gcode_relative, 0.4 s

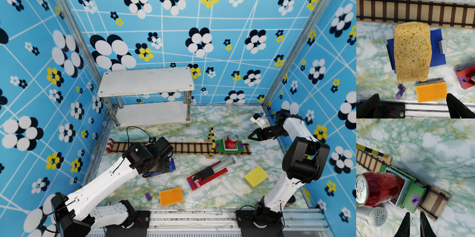R 381 -342 118, 24 54 -80, 37 -82 -44, 16. L 183 174 194, 33 1 -94, 5 -100 0, 93. Camera -115 62 894, 64 1 -77, 0 -100 -1

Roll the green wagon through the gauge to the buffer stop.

T1 G91 G1 X3.2 Y-21.7 Z-59.1 A6.2 B1.2 C-3.4 S0.0
T2 G91 G1 X0.0 Y0.0 Z0.0 A0.0 B0.0 C0.0 S93.5
